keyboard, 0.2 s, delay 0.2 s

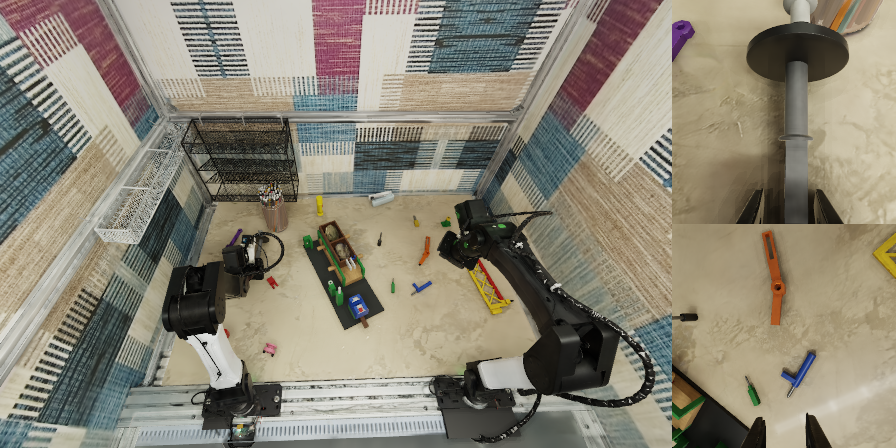R 319 705 444, -5 92 38, 83 25 -49, 25. L -291 875 527, 4 66 75, 100 -1 -4, 31. Camera 889, 0 78 63, 100 0 0

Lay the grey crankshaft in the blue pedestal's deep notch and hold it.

L> x1
